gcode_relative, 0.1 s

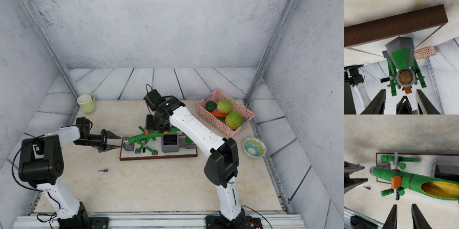R 354 21 212, 26 34 -90, 9 -94 -33, 20. L 354 206 104, 18 -87 -47, 97 6 25, 43. Camera -127 -64 881, 65 0 -76, -1 -100 0

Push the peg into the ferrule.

T1 G91 G1 X1.1 Y1.4 Z0.1 A0.0 B-0.1 C0.4 S19.9
T2 G91 G1 X-2.6 Y1.3 Z-0.7 A2.4 B-2.8 C-2.2 S42.5
